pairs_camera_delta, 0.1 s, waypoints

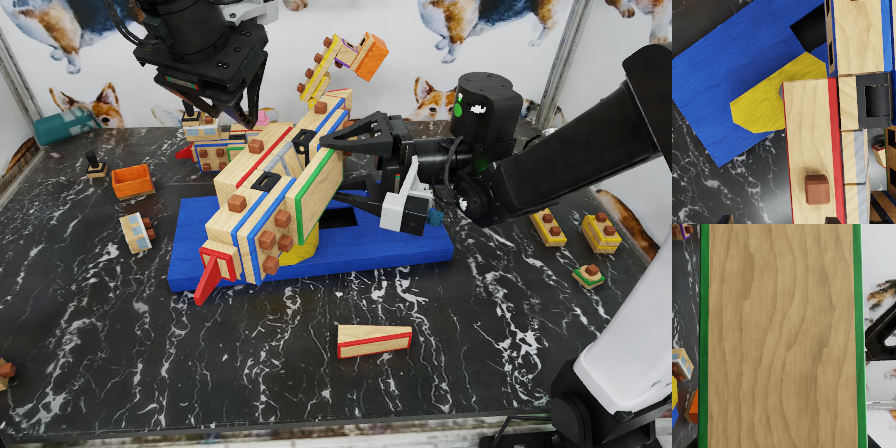R -8 -66 507, -99 9 -10, 0 -76 -65, 64. L -108 -118 445, 13 44 89, 90 32 -29, 40. Camera 505, 0 -74 -67

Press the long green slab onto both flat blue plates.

R: position x=+1 y=-10 z=-12 rotation rx=+4.6 ry=-1.4 rz=+1.4 grip=-40 | L: position x=+44 y=+2 z=-27 rotation rx=+3.0 ry=-1.0 rz=-3.0 grip=+1
